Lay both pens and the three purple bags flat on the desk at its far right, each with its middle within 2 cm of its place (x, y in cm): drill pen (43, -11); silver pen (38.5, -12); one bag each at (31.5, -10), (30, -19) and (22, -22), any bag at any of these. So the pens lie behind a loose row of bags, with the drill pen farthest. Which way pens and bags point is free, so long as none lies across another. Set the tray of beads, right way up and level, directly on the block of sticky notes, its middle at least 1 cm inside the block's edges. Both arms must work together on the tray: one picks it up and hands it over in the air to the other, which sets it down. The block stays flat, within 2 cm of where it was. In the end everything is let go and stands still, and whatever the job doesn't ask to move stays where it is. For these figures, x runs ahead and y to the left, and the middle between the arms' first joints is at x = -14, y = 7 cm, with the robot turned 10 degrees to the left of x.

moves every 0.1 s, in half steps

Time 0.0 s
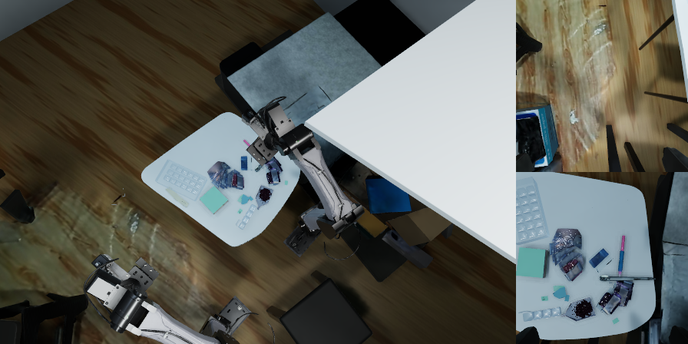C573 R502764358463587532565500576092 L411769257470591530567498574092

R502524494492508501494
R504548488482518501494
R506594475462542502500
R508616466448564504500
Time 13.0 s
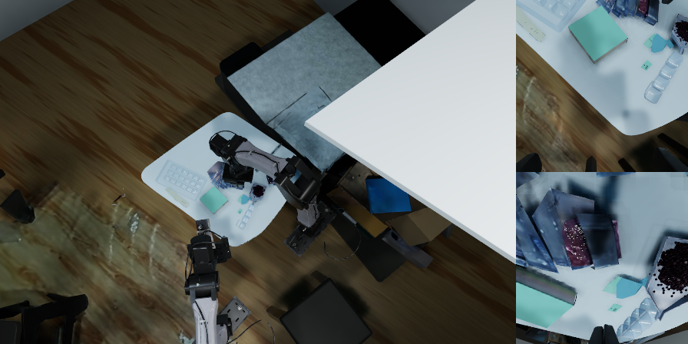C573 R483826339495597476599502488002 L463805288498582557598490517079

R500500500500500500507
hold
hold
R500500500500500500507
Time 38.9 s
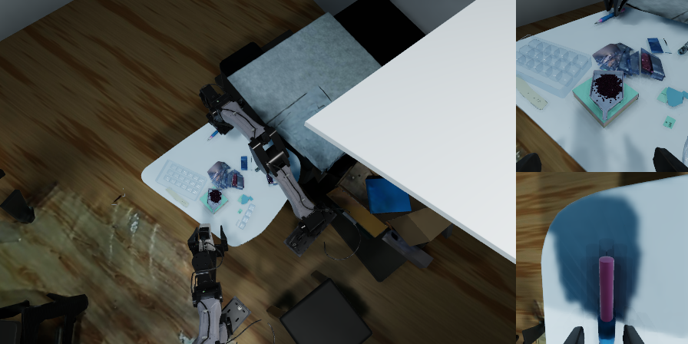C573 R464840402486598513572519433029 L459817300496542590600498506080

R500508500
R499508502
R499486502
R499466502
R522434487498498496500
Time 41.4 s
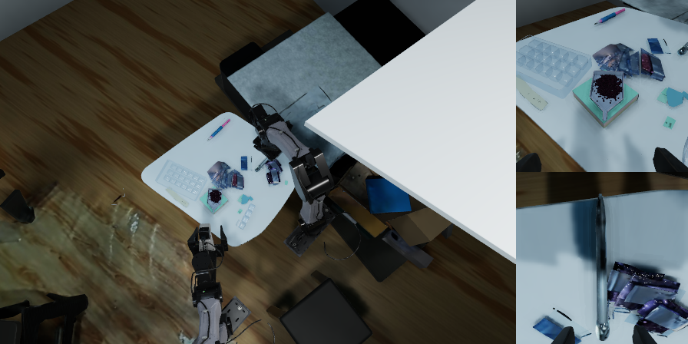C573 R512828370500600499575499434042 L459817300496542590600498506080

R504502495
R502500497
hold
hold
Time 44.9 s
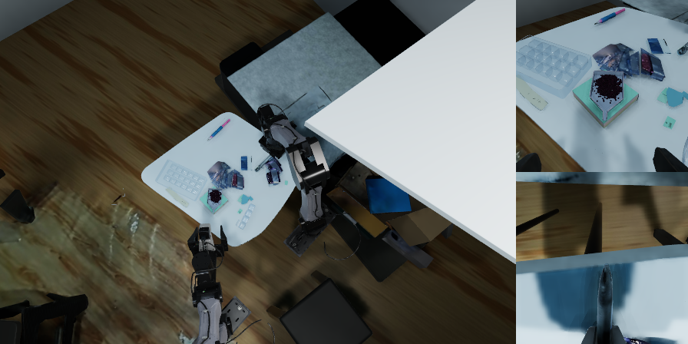C573 R517842375501600499575498434010 L459817300496542590600498506080

R487412508
R447410525
R412422535498502499500
R384452539
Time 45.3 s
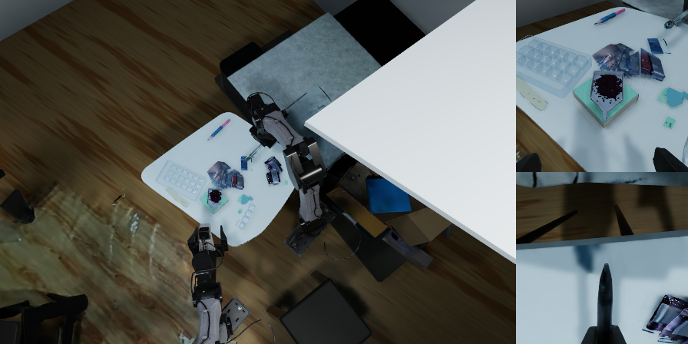C573 R504830384498600505576505435010 L459817300496542590600498506080

R382486535489506495500
R397500529486508492500
R407494529488510493500
R421490527489510495500
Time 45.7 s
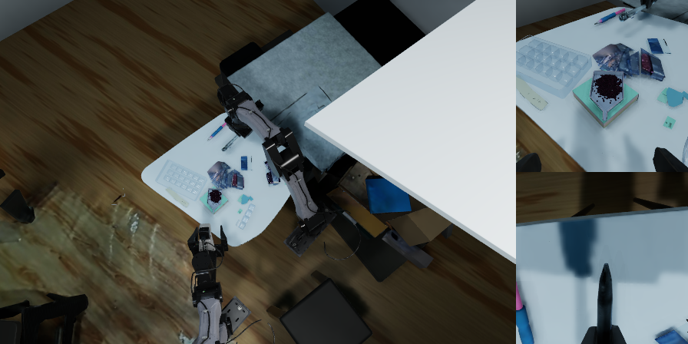C573 R485831393498600504576504435010 L459817300496542590600498506080

R430492521490508493500
R454512506487506491500
R472530494487504491500
R499540482485504489500
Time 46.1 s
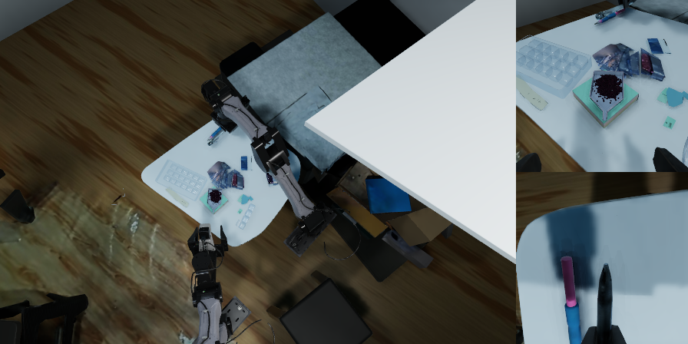C573 R471835399498600503574504433010 L459817300496542590600498506080

R513540482489502492500
R514526488492502494500
R511520491494500495500
R507510498
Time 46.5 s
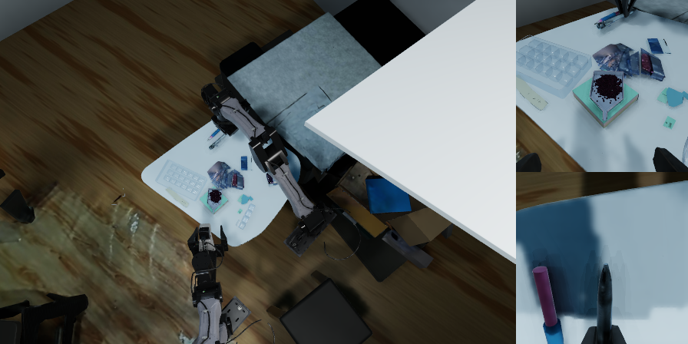C573 R472839397501600500573499432010 L459817300496542590600498506080

R507508498
R507508498
R507508498
R508508496
R508508496
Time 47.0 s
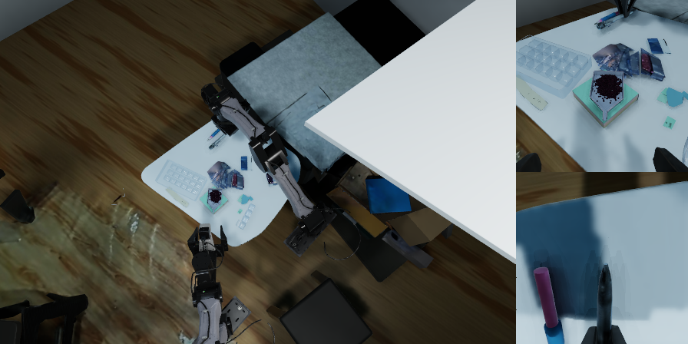C573 R472839397501600500573500432010 L459817300496542590600498506080

R507506498
R507504498
R504502498
hold
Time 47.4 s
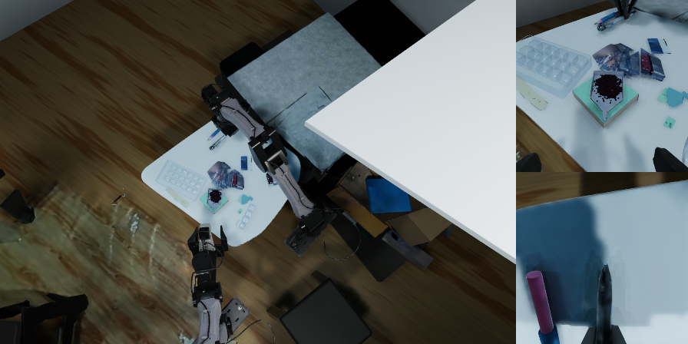C573 R472840397501600499573499432010 L459817300496542590600498506080

R502498497
hold
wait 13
R500502500
R500506500
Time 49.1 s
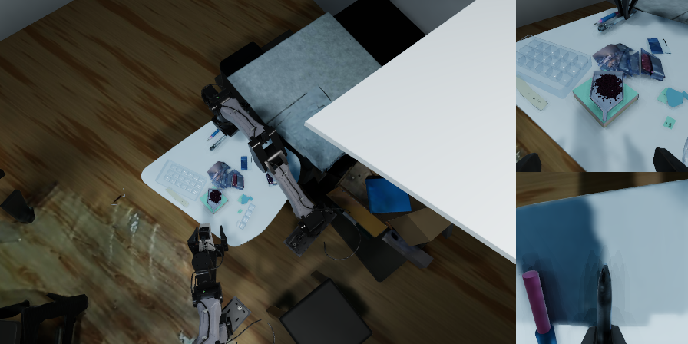C573 R473840396502600499573498432010 L459817300496542590600498506080

R500506500502500501518
R497504500500500503518
R494500505502500504511
R490492510505502506500
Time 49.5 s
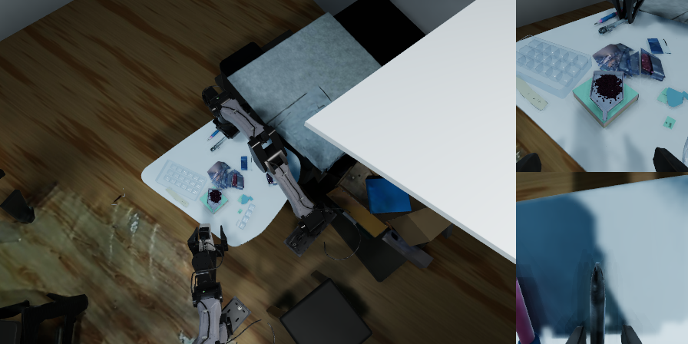C573 R474842395504600497574495432026 L459817300496542590600498506080

R490492510505500506500
R490492510505500506500
R489468512505500506500
R490444510505500506500
R509408487505482506500
R535382459503466502500
R575396414500450500540
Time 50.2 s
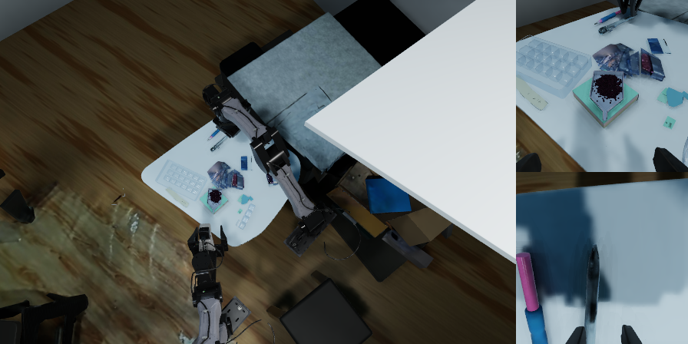C573 R476835392503600497579496439036 L459817300496542590600498506080

R599412392503438502540
R608442386505430506528
R598466403510426510509
R590480417512424514505
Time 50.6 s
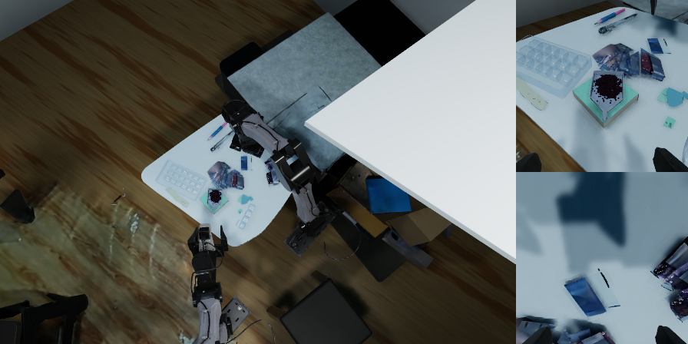C573 R496827368506600493595492469074 L459817300496542590600498506080

R589486416512422514500
R580486425513430512500
R572486431513436512500
R555496451512450511500
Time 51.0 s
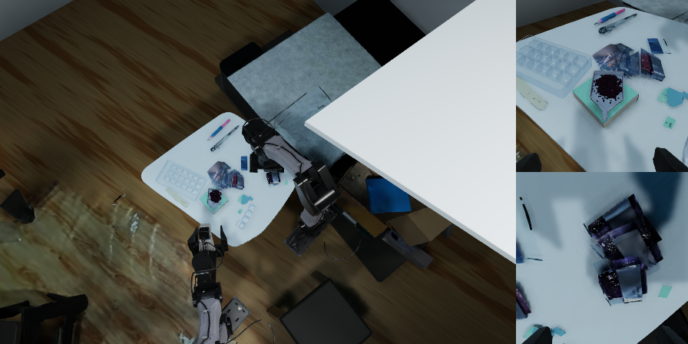C573 R511826352504600495600496501074 L459817300496542590600498506080

R547508460511460508500
R528514478510472507500
R516516492510480507500
R503506510510490507500
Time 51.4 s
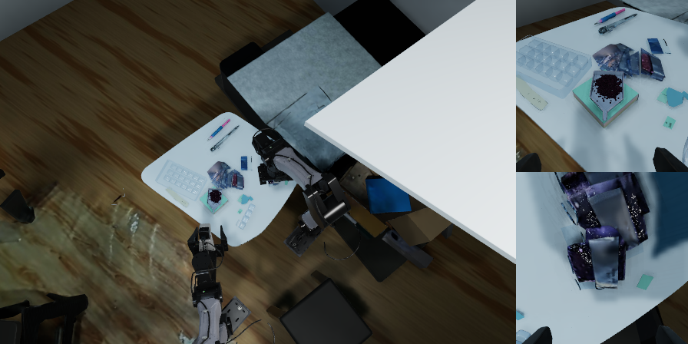C573 R517829345504600495599497515074 L459817300496542590600498506080

R495500516511494505500
R493494517511498505500
R494492515509500504500
R495492514509500504500
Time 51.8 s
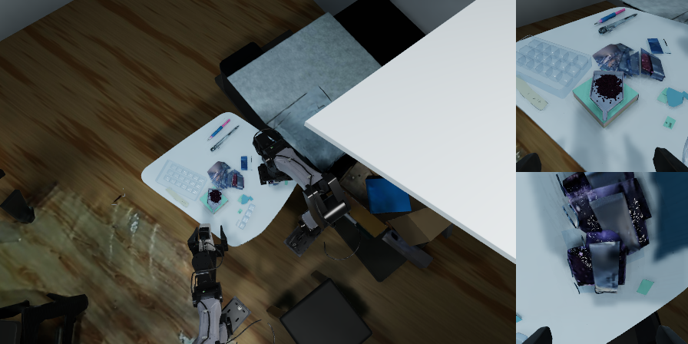C573 R517830346503600496599498517074 L459817300496542590600498506080

R496492512509500504500
R497492510508500503500
R498496506
R499500504
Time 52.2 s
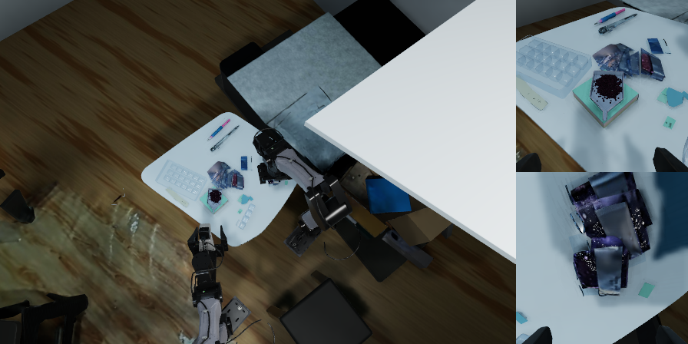C573 R516828347501600499599499517074 L459817300496542590600498506080

hold
hold
hold
hold
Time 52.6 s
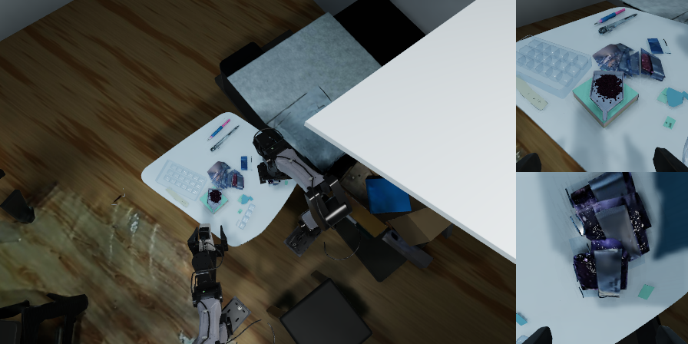C573 R516828348501600500599499517074 L458817300496542590600498506080

hold
R499512502500498500500
R499526504500496500500
R498542503497494500500
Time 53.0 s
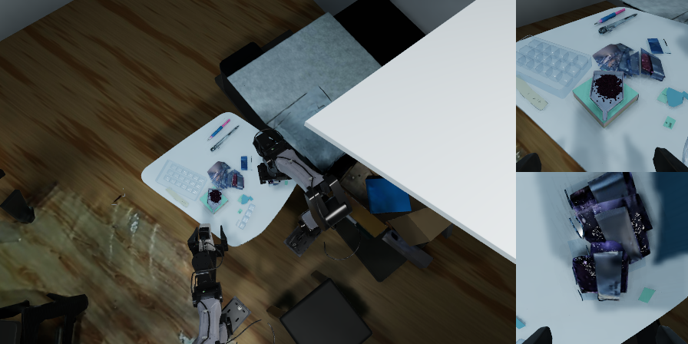C573 R516830348501600500598499518074 L458817300496542590600498506080

R498552503497494500500
R498554506
R496552505
R494542508
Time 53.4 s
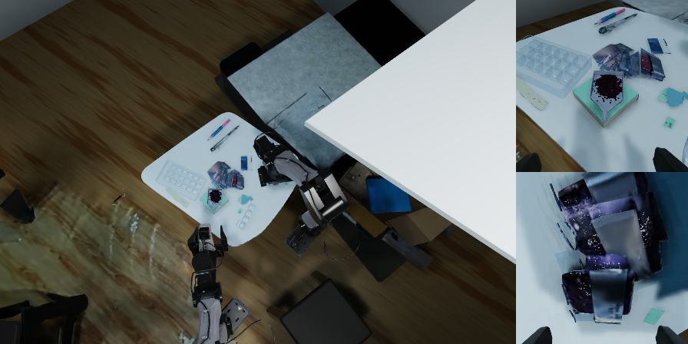C573 R517837347501600499598499519074 L458817300496542590600498506080

R495536506
R495528506500498500495
R496524505500498500495
R498518503497498500494
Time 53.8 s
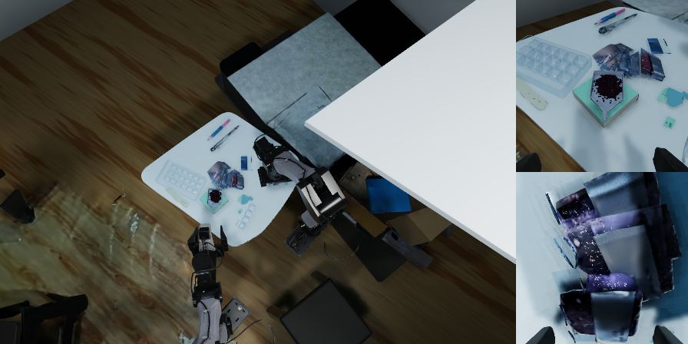C573 R516841348500600501598499520069 L458817300496542590600498506080

R500516500497498500494
R501514498496500499494
R502512497496500499494
R502512497496500499494
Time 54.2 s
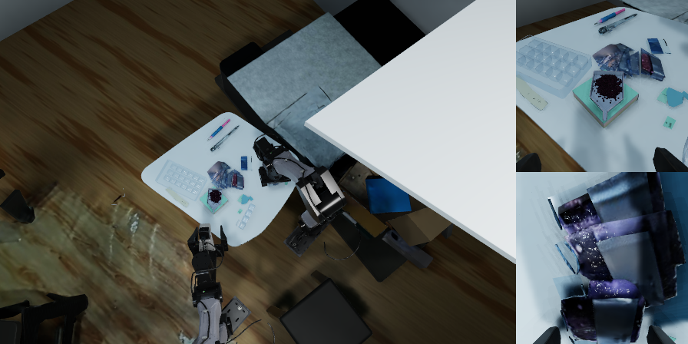C573 R516841349500600501598500520061 L458817300496542590600498506080

R504510495496500499494
R502508494496500499494
R501504496497500500494
R498502499498500499494
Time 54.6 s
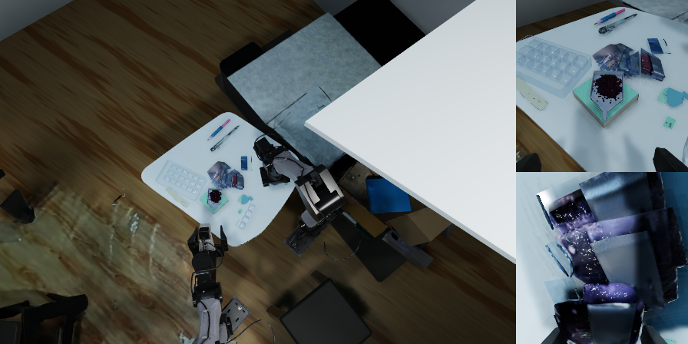C573 R516842348501600500598499520052 L458817300496542590600498506080

R498502499500500500494
R498502499498500499494
R500500497498500499494
R500500497498500499494
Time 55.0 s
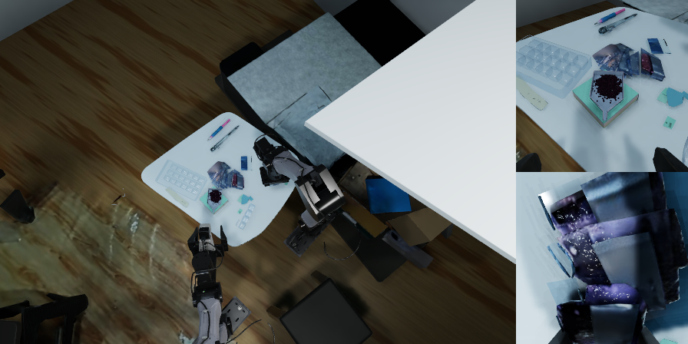C573 R516842348501600500598499520044 L458817300496542590600498506080

R500500497498500499494
R500502497498500499494
R500500497500500500495
R500486497498500499495
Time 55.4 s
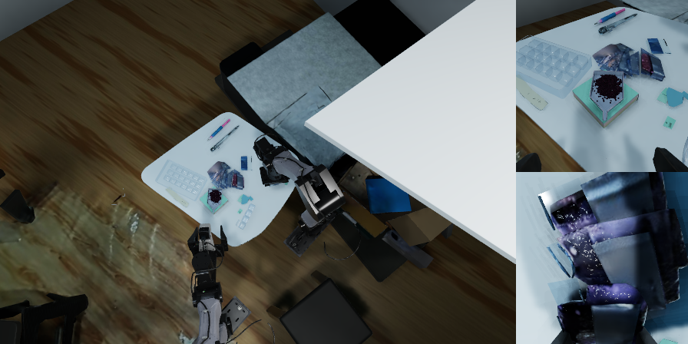C573 R516842348501600500598499520042 L458817300496542590600498506080

R500470497500500500507
R494440501500508500500
R488410506500516500500
R445406534502536501500
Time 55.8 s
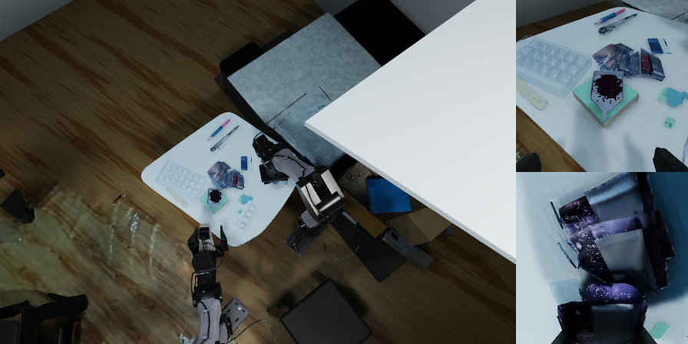C573 R515837350501600500599499516042 L458817300496542590600498506080

R411420551502554501500
R384454557496570499500
R380484556491582496500
R389492553491588496500
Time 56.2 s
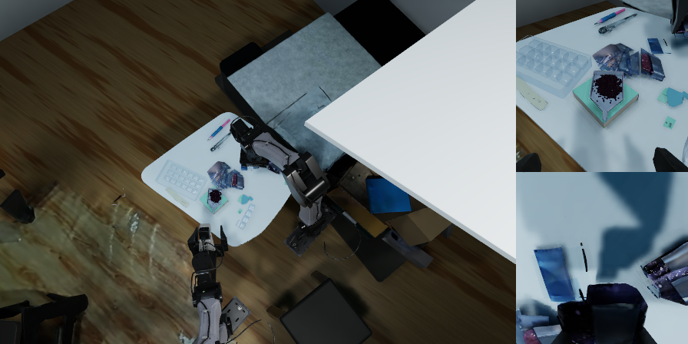C573 R496831363500600501599501488042 L458817300496542590600498506080

R393486551494586498500
R405486545494578498500
R414490536494570498500
R436510520494558495500
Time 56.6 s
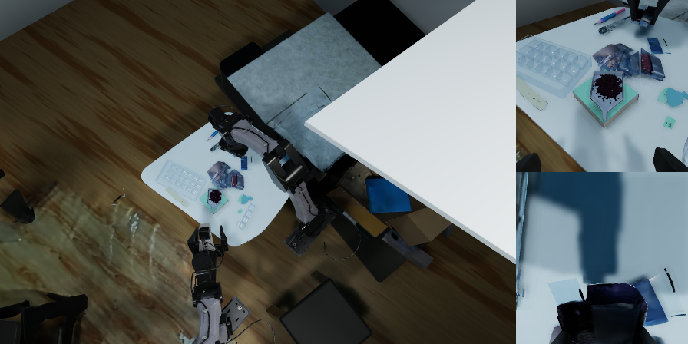C573 R479832374498600503589503455042 L458817300496542590600498506080

R454526509492548494500
R478536493492536494500
R491536491494526495500
R495524489497516498500
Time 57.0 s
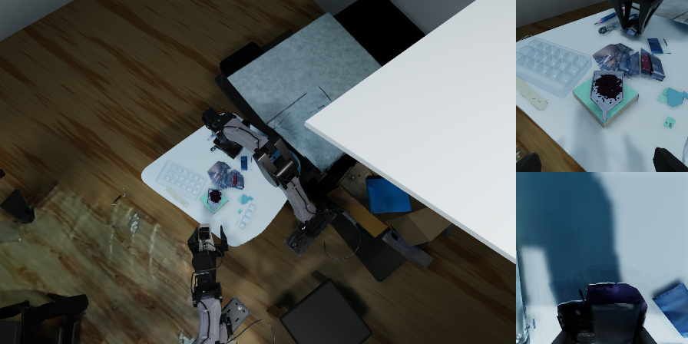C573 R476838375501600500581499441042 L458817300496542590600498506080

R494520491498510499500
R494516491498506499500
R494512491
R494508491
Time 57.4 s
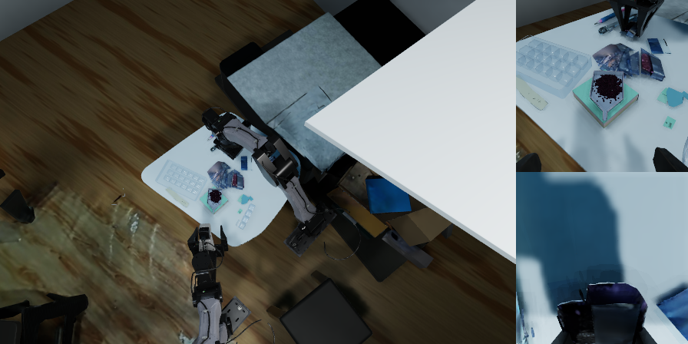C573 R475839375501600500580500440042 L458817300496542590600498506080

R495506489
R495506489
R497506490
R499506494
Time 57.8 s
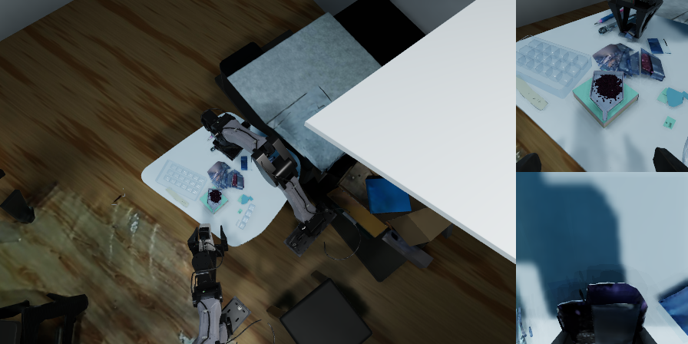C573 R475840374501600500579499439042 L458817300496542590600498506080

R501502496
hold
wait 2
R501502498
R500508500
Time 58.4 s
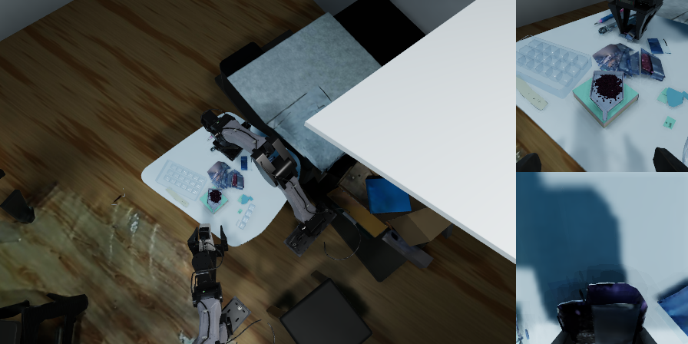C573 R475840374502600500579498439042 L458817300496542590600498506080

R500506500499500502518
R499504502499500502518
R499502502499500502511
hold
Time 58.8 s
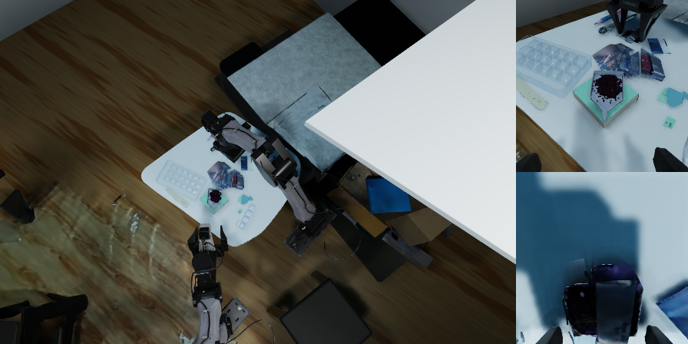C573 R475841373502600499579498439059 L458817300496542590600498506080

hold
R498502503
R499480504
R499456504
R520414497503510502500
R541376491506520502500
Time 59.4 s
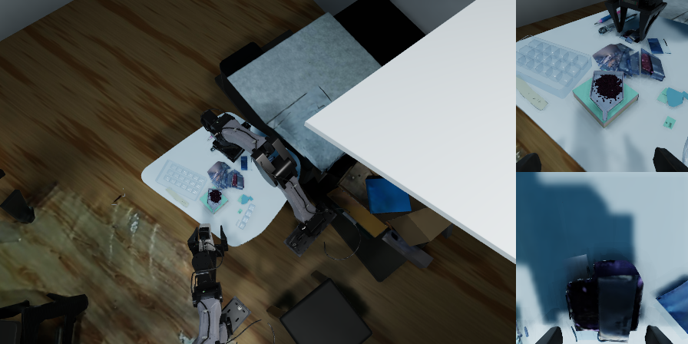C573 R475839373502600498578497438059 L458817300496542590600498506080

R590378474509532504523
R633392464512540507523
R663430456511544505512
R658458467512544507500
